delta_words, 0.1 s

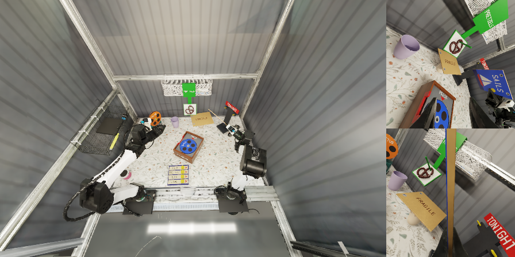R 232 647 560, -62 -11 77, 66 -61 44, 4. L -227 611 507, 53 25 81, 60 -78 -16, 40. Camera 901, -2 78 63, 100 2 0

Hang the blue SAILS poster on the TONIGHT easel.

R right 17 down 25 away 13 tipnear 8 cw 1 tipleft 9 close 4 L left 22 down 3 away 17 cw 7 tipleft 9 open 1
